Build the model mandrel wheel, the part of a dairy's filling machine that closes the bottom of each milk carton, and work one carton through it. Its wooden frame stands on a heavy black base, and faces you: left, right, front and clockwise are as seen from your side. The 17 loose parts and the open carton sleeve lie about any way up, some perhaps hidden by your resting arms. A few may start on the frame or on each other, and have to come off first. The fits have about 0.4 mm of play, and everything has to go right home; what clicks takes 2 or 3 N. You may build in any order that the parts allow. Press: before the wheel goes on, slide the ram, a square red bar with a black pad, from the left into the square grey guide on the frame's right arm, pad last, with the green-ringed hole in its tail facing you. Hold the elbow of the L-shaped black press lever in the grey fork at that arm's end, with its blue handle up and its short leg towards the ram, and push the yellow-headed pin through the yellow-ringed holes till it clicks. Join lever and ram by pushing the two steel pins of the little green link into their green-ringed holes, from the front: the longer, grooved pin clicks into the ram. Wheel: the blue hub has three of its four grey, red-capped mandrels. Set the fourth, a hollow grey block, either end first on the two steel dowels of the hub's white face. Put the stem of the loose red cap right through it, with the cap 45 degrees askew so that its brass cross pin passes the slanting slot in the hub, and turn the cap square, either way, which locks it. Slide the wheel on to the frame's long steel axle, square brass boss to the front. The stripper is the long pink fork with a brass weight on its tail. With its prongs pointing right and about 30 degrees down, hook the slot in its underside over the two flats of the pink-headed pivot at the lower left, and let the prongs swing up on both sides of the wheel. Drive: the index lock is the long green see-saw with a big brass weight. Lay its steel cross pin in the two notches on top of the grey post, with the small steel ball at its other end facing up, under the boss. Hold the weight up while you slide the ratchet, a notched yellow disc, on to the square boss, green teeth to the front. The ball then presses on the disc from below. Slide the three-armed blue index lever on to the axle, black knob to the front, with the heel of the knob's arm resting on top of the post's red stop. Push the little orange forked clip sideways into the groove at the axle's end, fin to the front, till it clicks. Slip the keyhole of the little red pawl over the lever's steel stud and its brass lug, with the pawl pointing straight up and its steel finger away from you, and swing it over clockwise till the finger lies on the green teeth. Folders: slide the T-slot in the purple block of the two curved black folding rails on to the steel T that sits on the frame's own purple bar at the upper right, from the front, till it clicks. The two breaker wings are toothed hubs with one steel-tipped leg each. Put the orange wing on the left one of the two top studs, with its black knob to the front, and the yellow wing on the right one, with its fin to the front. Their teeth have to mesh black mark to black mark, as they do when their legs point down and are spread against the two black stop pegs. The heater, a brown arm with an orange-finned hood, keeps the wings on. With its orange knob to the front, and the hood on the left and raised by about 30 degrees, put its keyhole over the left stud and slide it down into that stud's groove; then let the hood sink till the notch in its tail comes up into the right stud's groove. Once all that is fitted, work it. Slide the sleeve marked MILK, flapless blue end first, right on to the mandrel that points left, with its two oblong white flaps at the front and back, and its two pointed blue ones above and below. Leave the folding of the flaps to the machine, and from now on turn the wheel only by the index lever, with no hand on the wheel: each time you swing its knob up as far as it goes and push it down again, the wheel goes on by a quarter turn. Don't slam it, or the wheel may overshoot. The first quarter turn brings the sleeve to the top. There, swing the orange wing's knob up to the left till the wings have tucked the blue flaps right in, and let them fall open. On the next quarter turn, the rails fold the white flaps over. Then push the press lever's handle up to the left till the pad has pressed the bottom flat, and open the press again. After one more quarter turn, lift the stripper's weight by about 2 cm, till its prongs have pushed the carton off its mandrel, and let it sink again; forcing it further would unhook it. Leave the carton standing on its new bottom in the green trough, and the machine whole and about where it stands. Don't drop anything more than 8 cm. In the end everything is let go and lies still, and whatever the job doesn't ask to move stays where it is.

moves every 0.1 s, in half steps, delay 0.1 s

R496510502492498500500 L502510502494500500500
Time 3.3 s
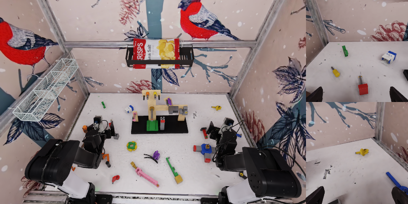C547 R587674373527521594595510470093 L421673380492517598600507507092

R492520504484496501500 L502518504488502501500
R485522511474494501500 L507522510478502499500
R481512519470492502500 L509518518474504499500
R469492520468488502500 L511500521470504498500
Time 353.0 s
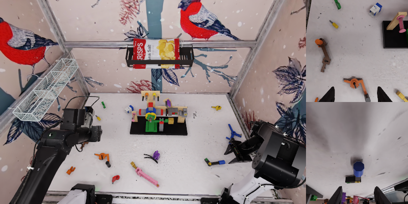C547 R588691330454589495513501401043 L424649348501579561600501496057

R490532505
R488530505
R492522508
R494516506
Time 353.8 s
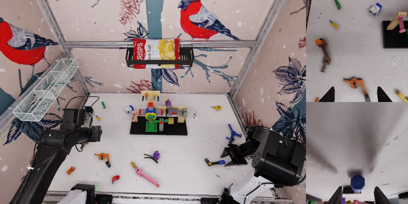C547 R585697329453588496512502401043 L424649348501579561600501496057

R492510502
R492508500
R494506500
R498502502
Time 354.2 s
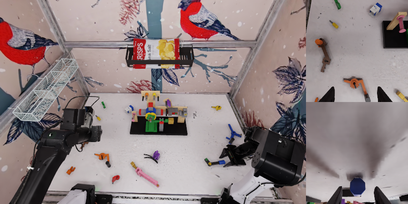C547 R584699329453588496512502401043 L424649348501579561600501496057

R498500504
hold
R498500502498500500466
R498500502498500500466
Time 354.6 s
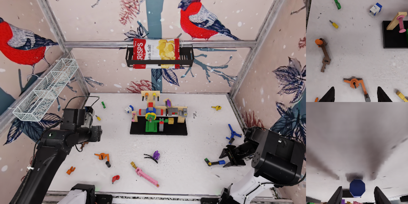C547 R584699329453588496512502401035 L424649348501579561600501496057

R498500502498500500481
R500498502498500500491
R500498502498500500491
R500498502498500500491
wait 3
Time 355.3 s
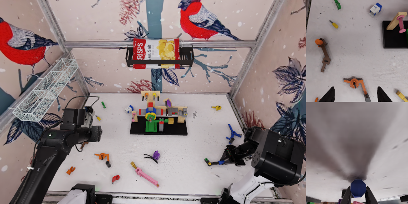C547 R584699329453588496512502401018 L424649348501579561600501496057

hold
hold
hold
hold
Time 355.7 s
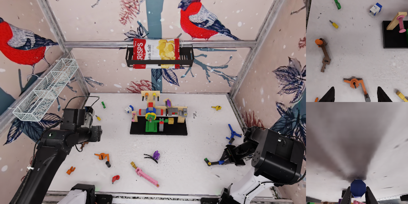C547 R584699329453588495512501401018 L424649348501579561600501496057

hold
R500488496 L493500526504492500500
R498478492496500502490 L487500551508482502500
R492450496494506500490 L475514595514468501494
R486426505494514498490 L465524628518454503494
R467396518496526496490 L456542649522446503491
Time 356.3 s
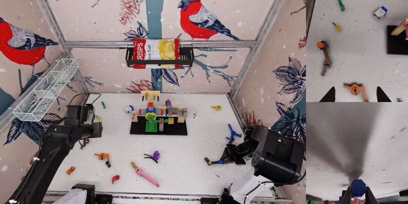C547 R583696329452587494511499401018 L422652356496579561600502504054

R447378527496536494490 L452554655526440505494
R423364522496542498490 L452566645530438504492
R409358515494548502490 L453572633532438504495
R404362499494548508490 L456578608530442504500
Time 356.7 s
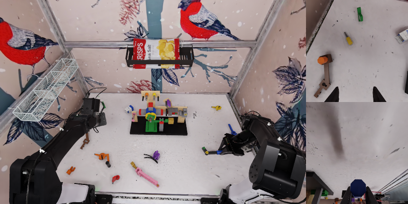C547 R576678335457590500499500400018 L416665378477576561595504531044

R407368487497544512490 L459578588530446504500
R427398482499534512490 L464570568530452504500
R447424481501526510490 L469564556528458507500
R471460487500518508490 L466562548524466505500
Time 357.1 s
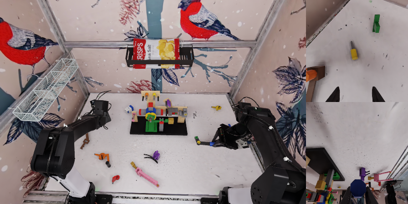C547 R563659335456589509484502401018 L410680392460570560585503553043

R486480493500512506490 L464566542518472505500
R494488498502508504490 L466554530512480503500
R494490502504504504490 L469542520506486504500
R496490502506502502490 L475518511506490504500
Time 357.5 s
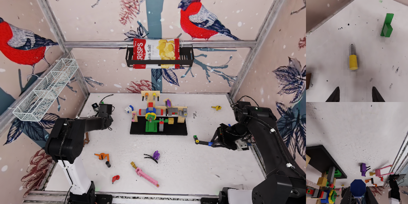C547 R561657333455589509478498402018 L407691398453566559579501561043

R496490504508500502490 L484504507504492504500
R496490504508500502490 L490500503502494504500
R496490504508500502490 L492502498502494504500
R496490504508500502490 L492502498500494504500
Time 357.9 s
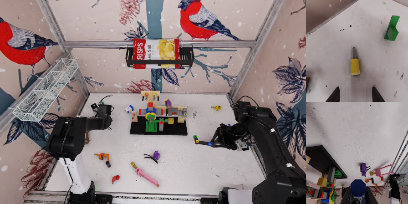C547 R561657333455589508478498403018 L405692400452564559578500563043

R496490504508500502490 L494504498
R496490504508500502490 L494506496
R496490504508500502490 L494506496
R498492504506500502490 L494506496
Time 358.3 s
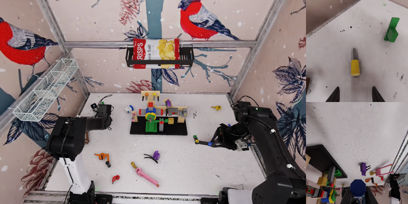C547 R560656333455589509478499403018 L405692400451564560577500563043

R500496506 L494506496
R500500506 L494506496
R502500506 L494506496
R502500506 L494506496
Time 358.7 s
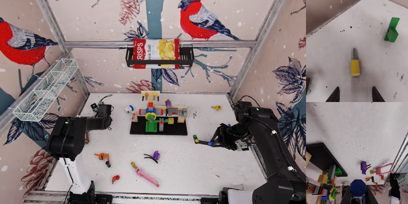C547 R560655333454588511478500403018 L405692400451564560577500563043

R502500506 L496506496
R502500506 L498504498
R502500506
R502500506
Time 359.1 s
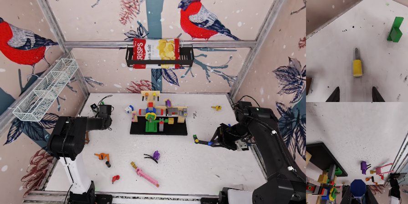C547 R560655333454588511478500403018 L404692399450563558576501565043

R502500504
R502500504
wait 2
L498506502500496500500
L496508506502492500500
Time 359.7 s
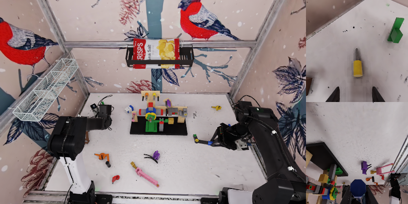C547 R560655334454588511478501403018 L404692400449563558576501565043

L496512508502492500500
L499512510500494502500
L500508508
L502502506
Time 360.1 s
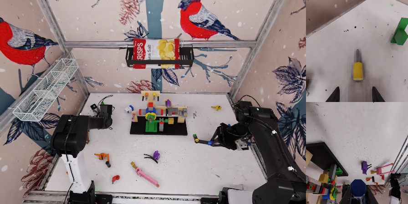C547 R560655334454588512478501403018 L403694401447563557573501568043

L504500500
L504498500
L506500500
L506500500
L506500500
L506500500
L506500500
L506500500
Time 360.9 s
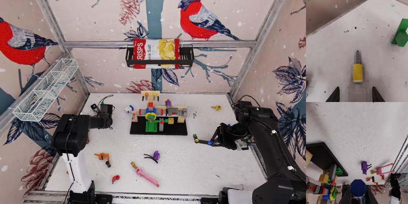C547 R560655334454588511478501403018 L403694402446563556573501569043

hold
hold
hold
L492504506
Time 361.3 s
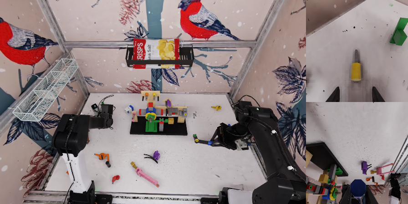C547 R560655334454588511478501403018 L404694402446562557573501568043

L487508515502500500500
L487508515
L487510517
L485508517
L483508519
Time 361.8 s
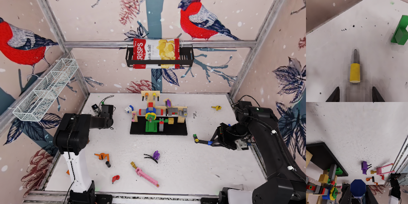C547 R560655334454588511478501403018 L403696403446562556573501569043

L483510519
L485510517
L487508517500502498500
L489508515
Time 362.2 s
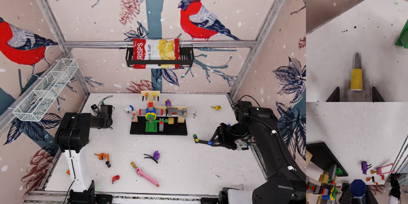C547 R560655334454588511478501403018 L401698404445562556572502569043

L493504512
L494504508
L496504506
L496502506
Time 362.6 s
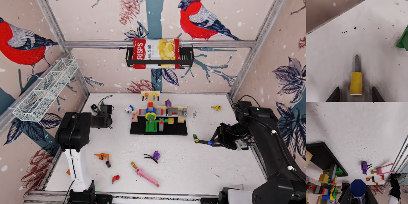C547 R560655334454588511478501403018 L400699405445562556572501570043

L496502506
L496502506
L496502506
L496502506
L496502506
L498502504
hold
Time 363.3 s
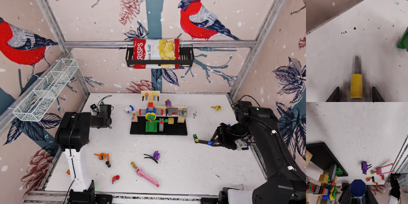C547 R560655334454588511478501403018 L400699405446563556572501569043

hold
hold
L500500502500500500465
L500500500500500500465
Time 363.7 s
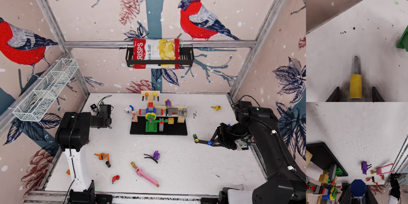C547 R560655334454588511478501403018 L400699406446563556573501569035

L500500500500500500482
L500500500500500500494
L500500500500500500494
L500500500500500500494
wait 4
L500494498
L500488494496500500490
L505466490
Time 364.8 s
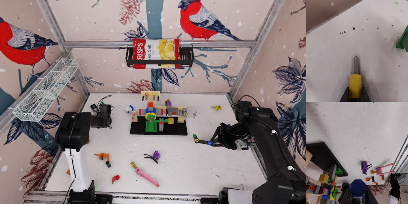C547 R560655334454588511478501403018 L400699406446563556573501568015

L511446483496498500490
L528422464496496500490
L542400452
L565384433
